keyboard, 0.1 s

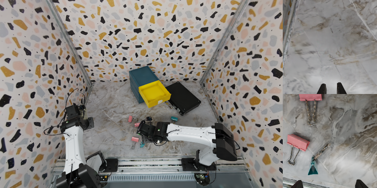R 45 758 266, -16 95 28, 98 11 17, 62. L -349 714 335, -12 89 44, 96 0 27, 12. Camera 877, 0 77 64, 100 1 0

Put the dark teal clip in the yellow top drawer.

R> a6 f1 s3 e1 L> x1
